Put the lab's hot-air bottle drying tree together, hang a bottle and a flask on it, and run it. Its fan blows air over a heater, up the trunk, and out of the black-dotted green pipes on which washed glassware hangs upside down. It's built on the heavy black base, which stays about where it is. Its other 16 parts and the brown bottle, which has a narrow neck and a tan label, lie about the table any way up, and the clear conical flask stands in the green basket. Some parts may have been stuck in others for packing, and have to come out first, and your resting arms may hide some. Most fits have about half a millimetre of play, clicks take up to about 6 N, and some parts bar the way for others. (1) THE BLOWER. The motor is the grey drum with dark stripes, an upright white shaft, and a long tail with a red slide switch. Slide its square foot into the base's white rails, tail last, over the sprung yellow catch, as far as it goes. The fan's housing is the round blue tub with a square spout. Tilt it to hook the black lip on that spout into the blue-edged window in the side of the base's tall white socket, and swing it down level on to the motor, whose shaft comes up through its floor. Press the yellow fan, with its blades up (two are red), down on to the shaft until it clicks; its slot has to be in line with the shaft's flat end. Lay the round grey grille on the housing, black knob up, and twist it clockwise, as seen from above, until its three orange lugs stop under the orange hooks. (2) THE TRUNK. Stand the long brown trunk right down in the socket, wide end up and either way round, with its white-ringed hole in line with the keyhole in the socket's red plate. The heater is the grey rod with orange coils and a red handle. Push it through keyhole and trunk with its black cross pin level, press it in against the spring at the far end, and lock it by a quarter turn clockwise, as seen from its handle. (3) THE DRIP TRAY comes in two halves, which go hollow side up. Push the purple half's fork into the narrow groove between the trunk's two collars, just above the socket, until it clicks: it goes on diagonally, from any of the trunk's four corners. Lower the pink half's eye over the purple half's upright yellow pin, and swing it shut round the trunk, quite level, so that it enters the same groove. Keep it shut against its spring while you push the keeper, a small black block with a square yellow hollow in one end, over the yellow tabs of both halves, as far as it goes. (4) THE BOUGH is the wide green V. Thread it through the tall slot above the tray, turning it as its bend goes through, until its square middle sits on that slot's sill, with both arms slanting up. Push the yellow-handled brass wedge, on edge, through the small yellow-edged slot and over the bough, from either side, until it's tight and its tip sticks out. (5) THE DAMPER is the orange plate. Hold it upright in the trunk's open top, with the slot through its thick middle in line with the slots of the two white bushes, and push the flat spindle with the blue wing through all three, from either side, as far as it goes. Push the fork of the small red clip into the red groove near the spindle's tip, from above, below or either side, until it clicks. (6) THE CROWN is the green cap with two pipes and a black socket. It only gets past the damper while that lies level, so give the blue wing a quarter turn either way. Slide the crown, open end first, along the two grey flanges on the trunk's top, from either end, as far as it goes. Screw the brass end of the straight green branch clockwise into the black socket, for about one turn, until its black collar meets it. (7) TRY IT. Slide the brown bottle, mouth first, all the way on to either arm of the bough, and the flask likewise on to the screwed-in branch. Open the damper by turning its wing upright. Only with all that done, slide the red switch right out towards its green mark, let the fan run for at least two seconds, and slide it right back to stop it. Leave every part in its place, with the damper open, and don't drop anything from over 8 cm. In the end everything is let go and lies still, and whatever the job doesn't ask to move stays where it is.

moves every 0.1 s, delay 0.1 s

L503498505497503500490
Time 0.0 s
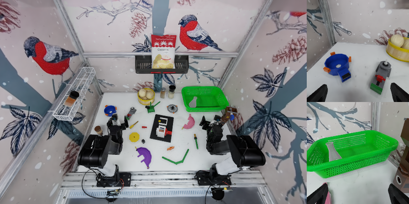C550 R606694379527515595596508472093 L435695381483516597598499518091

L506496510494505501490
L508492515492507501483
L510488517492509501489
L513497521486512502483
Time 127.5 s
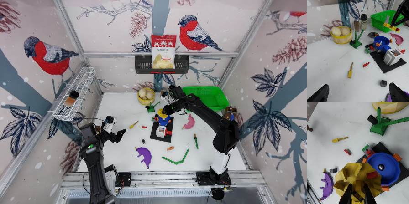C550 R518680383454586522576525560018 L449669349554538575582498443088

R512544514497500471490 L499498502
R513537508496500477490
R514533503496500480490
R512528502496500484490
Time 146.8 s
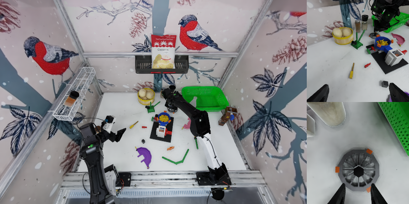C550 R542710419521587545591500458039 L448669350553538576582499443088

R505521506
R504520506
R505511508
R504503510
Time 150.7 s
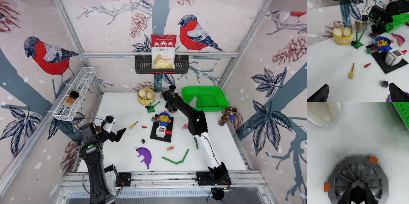C550 R544721424521587544591499458019 L448669350553538576582499443088

R503501499
R502501499
R502501499
R502501499
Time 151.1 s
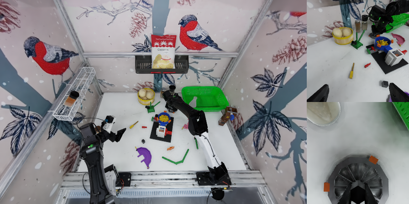C550 R544721424521587544591499458019 L448669350553538576582499443088

R502501499
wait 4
R501485499500499499490
R501470499501499500490
R500455498502498500490
R497441499504497501490
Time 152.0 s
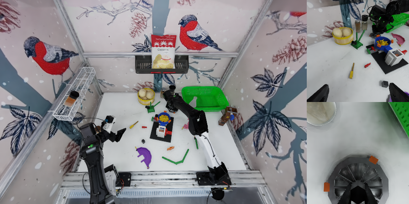C550 R547720422524589540590495457020 L448669350553538576582499443088

R490430493507490503490
R486423484508484504490
R484421475508479505490
R480420477510476507490
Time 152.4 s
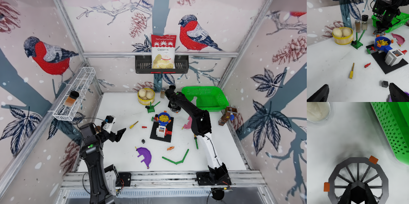C550 R550707415523590538593491464020 L448669350553538576582499443088

R474425477510474507490
R472431475509472507490
R470432471508470507490
R472430467507469507490
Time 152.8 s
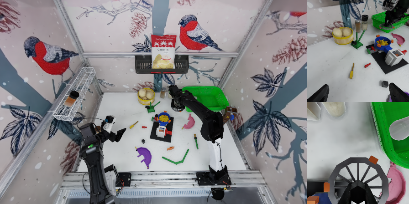C550 R549691404512590543599494485020 L448669350553538576582499443088

R471434468507468507490
R470442468506468506490
R467461473505467505490
R463477478504467505490
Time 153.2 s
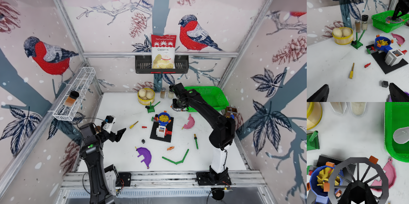C550 R545677395498589546599497511020 L448669350553538576582499443088

R460491485504466505490
R457495491505466506490
R453496497508466508490
R450495500509466509490
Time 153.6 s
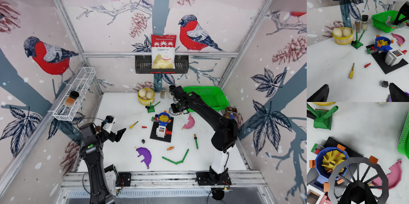C550 R538684388486592536591498541020 L448669350553538576582499443088

R448498502509466510490
R447500503509466510490
R451505505508469510490
R455511504507473508490
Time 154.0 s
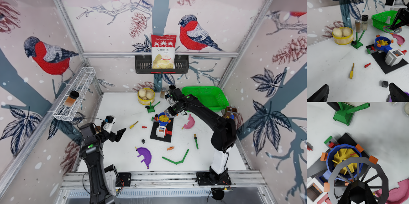C550 R531688388475591533579500561020 L448669350553538576582499443088

R463511505506480508490
R468508505507486508490
R472503506507490508490
R474501507507492508490
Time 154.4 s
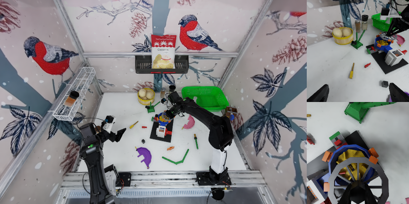C550 R528697387471591529571500570020 L448669350553538576582499443088

R474497508507493509490
R475494508507494508490
R476494507507494508490
R477494507506494508490
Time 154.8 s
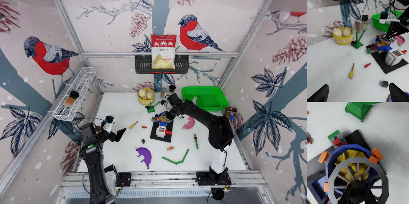C550 R527699387470591529571500571020 L448669350553538576582499443088

R477496506506494507490
R477496507506495507490
R477495507506495507490
R478495506505495507490
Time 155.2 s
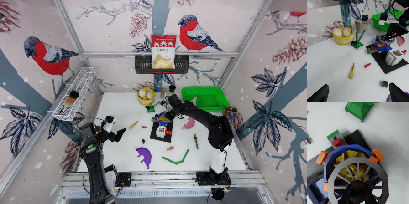C550 R527700387470591530570500571020 L448669350553538576582499443088

R478495506505495507490
R478495506505495507490
R478495506505495507490
R478495506505495507490
R478495506505495507490
R478495506505495507490
R478495506505495507490
R478495506505495507490
R478495506505495507490
R478495506505495507490
R478495506505495507490
R478495506505495507490
R500500500500500500490
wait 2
R496499499
R496495499
R496490499
R494486499
R493482499501498502490
R488481501503497503490
R483480504505497505490
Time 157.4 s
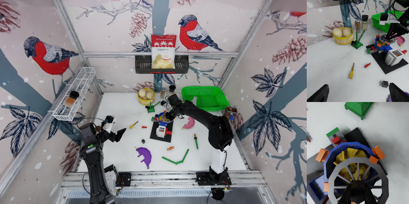C550 R528700386472592528570500571020 L448669350553538576582499443088

R479480507506496506490
R478481508507496507490
R476480509507496508490
R475482509508496508490
R475484510508496508490
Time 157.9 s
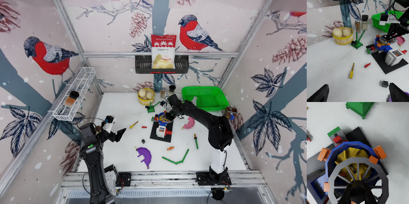C550 R527700386471592528570500572020 L448669350553538576582499443088

R477487510507496508490
R479490509507496507490
R481491508506496507490
R482491507505496507490
